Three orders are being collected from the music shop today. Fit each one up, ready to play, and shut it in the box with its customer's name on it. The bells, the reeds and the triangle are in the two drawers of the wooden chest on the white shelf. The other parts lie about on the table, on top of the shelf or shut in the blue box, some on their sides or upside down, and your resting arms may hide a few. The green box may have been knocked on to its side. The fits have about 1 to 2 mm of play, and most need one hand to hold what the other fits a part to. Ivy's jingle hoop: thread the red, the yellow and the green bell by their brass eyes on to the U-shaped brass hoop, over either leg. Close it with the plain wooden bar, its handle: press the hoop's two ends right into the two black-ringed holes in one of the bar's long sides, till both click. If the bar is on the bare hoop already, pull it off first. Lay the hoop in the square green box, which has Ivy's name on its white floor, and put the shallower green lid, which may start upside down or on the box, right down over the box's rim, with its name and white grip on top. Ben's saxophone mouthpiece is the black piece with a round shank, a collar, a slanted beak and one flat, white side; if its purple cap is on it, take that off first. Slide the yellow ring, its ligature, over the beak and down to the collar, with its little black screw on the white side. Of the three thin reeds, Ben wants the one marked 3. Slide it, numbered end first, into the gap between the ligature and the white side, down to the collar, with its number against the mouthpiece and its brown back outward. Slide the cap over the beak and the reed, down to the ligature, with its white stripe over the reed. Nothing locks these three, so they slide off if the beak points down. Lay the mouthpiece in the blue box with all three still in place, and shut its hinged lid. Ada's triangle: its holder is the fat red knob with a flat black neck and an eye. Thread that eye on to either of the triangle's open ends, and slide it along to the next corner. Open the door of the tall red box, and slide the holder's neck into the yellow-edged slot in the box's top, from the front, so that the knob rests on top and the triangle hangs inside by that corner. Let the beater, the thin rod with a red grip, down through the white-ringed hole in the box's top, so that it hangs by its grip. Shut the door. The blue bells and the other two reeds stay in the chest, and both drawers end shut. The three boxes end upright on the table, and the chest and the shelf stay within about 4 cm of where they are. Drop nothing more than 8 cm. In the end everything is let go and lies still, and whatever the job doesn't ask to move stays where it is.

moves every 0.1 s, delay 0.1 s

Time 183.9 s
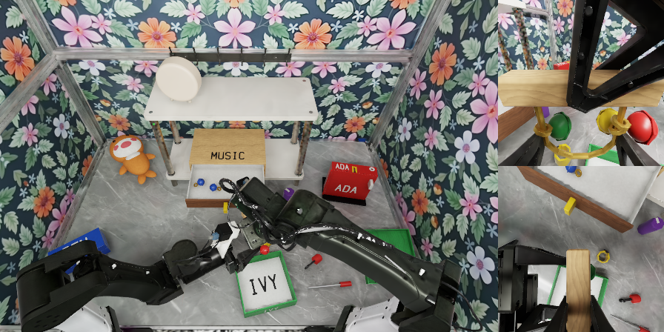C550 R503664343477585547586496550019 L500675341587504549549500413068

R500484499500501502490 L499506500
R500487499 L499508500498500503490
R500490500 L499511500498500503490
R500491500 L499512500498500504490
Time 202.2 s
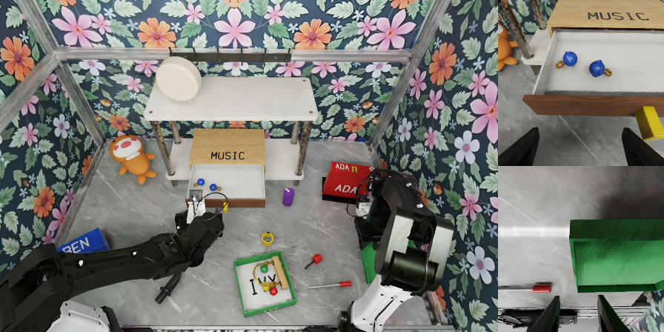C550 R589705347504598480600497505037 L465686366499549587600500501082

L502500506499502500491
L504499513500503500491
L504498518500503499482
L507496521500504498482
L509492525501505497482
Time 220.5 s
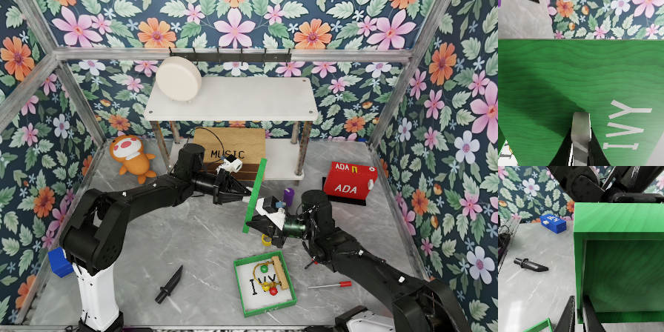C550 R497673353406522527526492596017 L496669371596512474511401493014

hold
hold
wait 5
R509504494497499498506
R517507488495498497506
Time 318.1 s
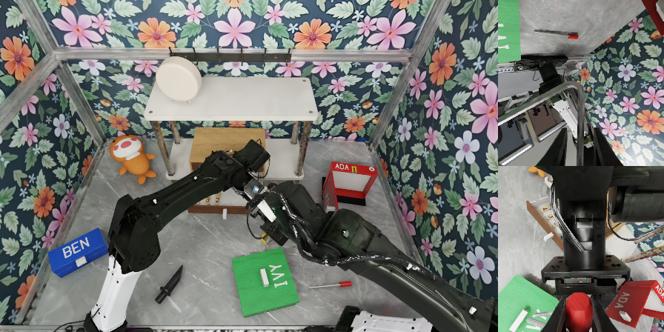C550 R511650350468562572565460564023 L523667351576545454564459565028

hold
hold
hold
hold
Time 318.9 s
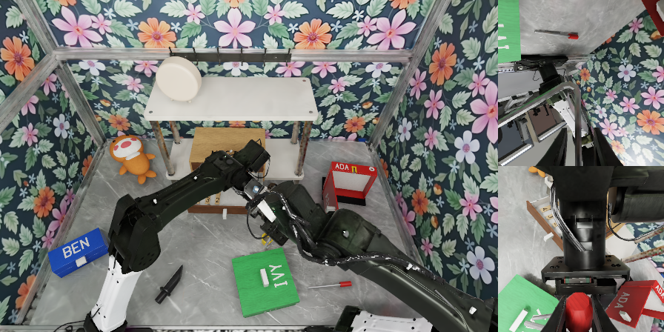C550 R511650350468562572565460564023 L523667351576545454564459565028

hold
hold
hold
hold
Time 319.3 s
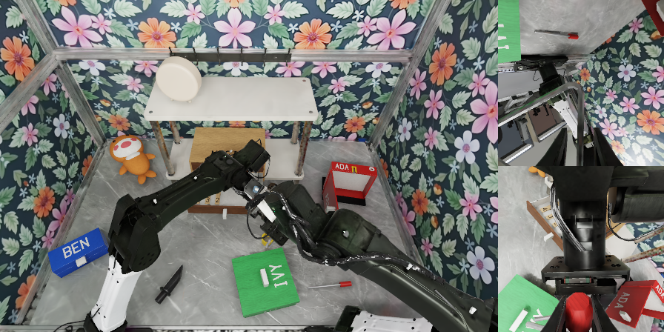C550 R511650350468562572565460564023 L523667351576545454564459565028

hold
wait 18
L487500500500501503500
L474501501500503506500
L457504509509506512500
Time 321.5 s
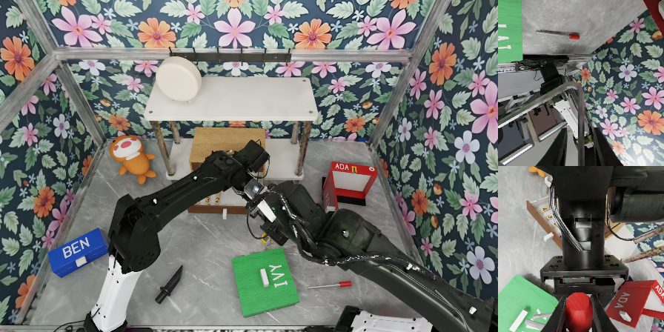C550 R511650350468562572565460564023 L522667351576546453565460565028

L446508516517508517500
L440515524528511523500
L437522528535512528500
R498498501501500502490 L439524533539513530500
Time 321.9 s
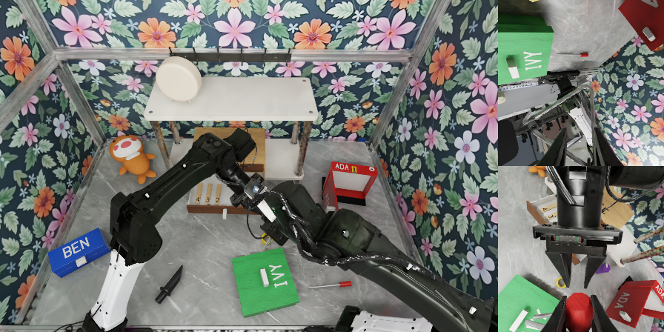C550 R511650350468561572565460564023 L509666358567562460572456553028

R496496502501499503490 L440523537541512530500
R495491503504499510490 L441519542542511530500
R494486503507499516490 L441513546544510529500
R496482500511498525490 L440502546546510528500
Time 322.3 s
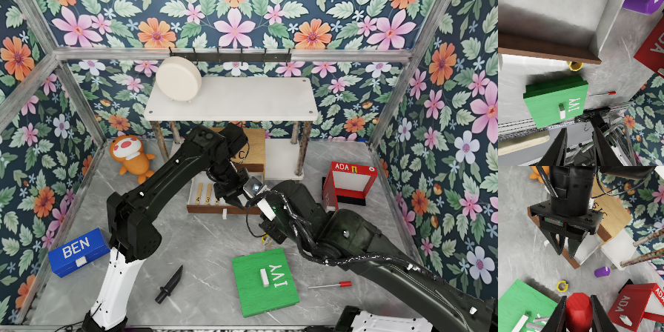C550 R510648350465558574567461563023 L495674368543588480589463529028

R499480498513497531490 L441491548549510526500
R504480495515496536490 L443485549550510525500
R505478493517495539490 L445484550549509524500
R518485503517499533490 L451491546543507522500
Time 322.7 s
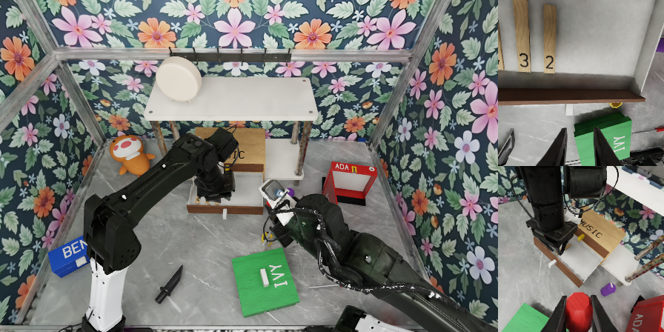C550 R512644349451535580576473559023 L479679375519598511598481506028

R531489514515504527490 L456498542538506519500
R543490527513510518490 L471507533526503512500
R546495533509512510490 L483514527516501506500
R547493535508513507490 L492508523511499502500
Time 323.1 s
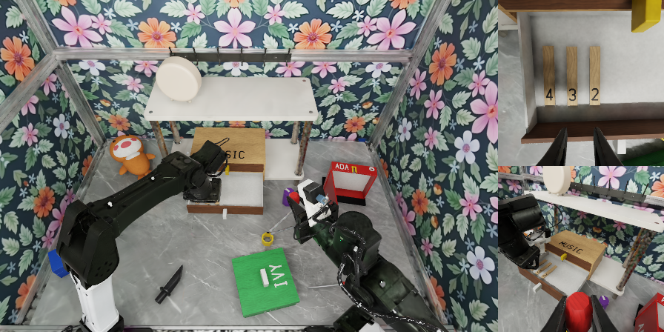C550 R527642355457511589588485545023 L467686381504595532600498495028

R549492536509514506490 L494508518508499501500
R549495538508514505490 L494505512506498502500
R550497539508515505490 L494504508504498503500
R552496539508516505490 L494501507504498503500
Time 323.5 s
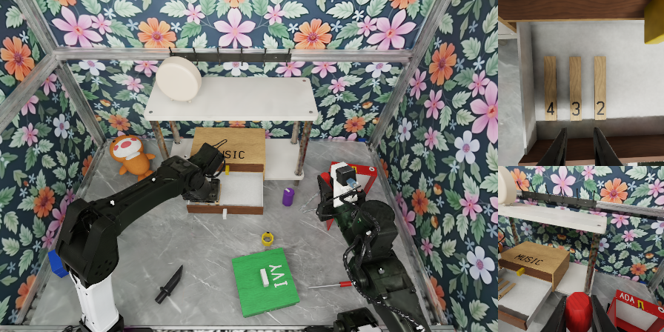C550 R547639367479502598597488521023 L466689383505593535600497495028

R553494537508517506490 L494499507504498503500
R556491536510518506490 L494499507505498503500
R558488535511519505490 L495499507505498503500
R558485533514519505490 L495499507505498503500
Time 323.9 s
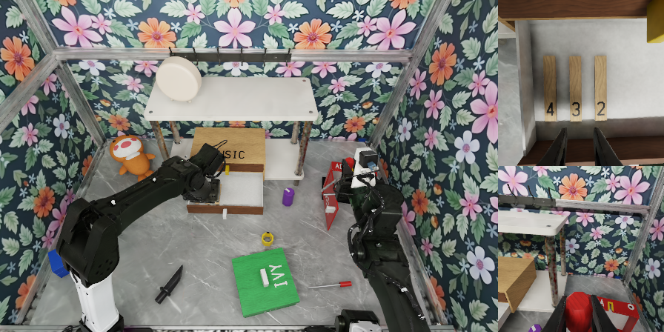C550 R566641381500499600600492500023 L466690383504593535600497495028

R558482532516519504490 L495498506504498502500
R547490524519515502490 L496498504503499502500
R538504519519512500490 L498498502
R522526508515507499490 L499498501
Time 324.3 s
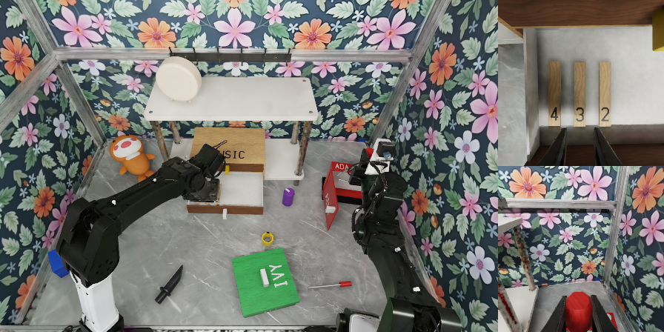C550 R583645393519493598598497480023 L465690385502592538600500496028

R512545500511504499490
R505557496506502499490
R504560496503501499490
R501549505500501500490
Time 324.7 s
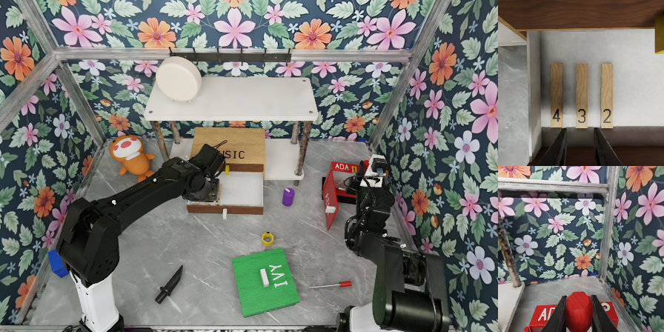C550 R587665396524492597597498476023 L464690385501592539600501496028

R498537514498501500490
R496514517501500500490
R494500518503499499490
R496492511504499499490
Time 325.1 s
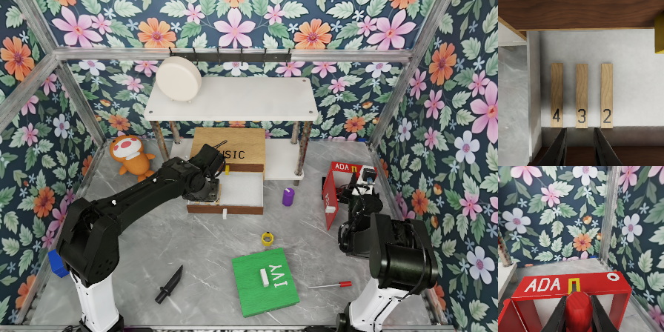C550 R587681401525499597597498475023 L464690385501592539600501496028

R498493504503499499490
R500498500
hold
hold
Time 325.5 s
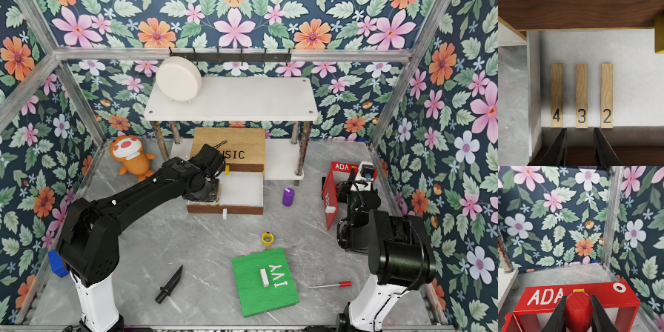C550 R586679403524497597597499475023 L464690385501592539600501496028

hold
hold
hold
hold
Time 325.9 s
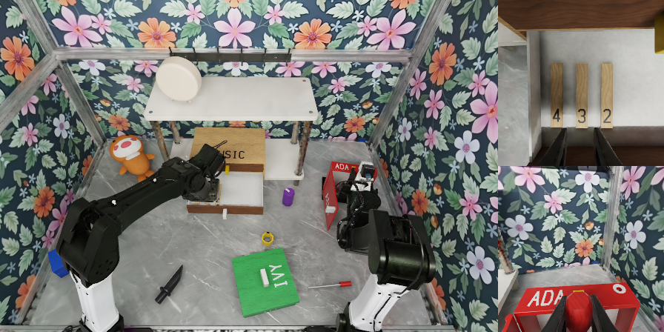C550 R586679403524495597597499475023 L464690385501592539600501496028

hold
R499502499
R499502499
R499502499
